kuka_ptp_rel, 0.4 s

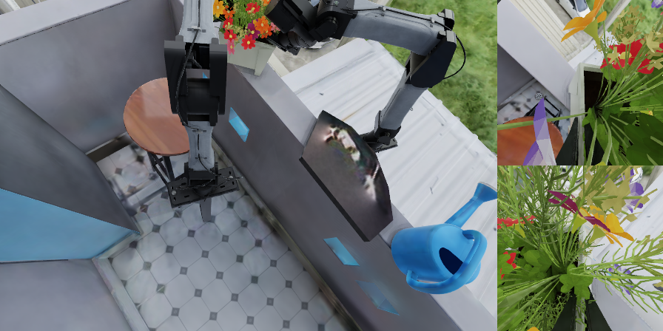R joints 58 107 102 -56 38 82, 324 16 242, 73 0 -69, -38 -83 -41, 9. L joints -14 99 100 -59 23 -1, 399 142 254, 37 -49 -79, -40 -85 34, 9. Camera -199 342 769, 28 -23 -93, -30 -94 15

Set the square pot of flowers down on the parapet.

R: PTP_REL {A1 -0.14, A2 -0.10, A3 -0.20, A4 0.23, A5 -0.16, A6 -0.49}
R: GRIP(44.4)
L: PTP_REL {A1 0.20, A2 -0.50, A3 -0.56, A4 0.44, A5 0.47, A6 0.27}
L: GRIP(44.2)
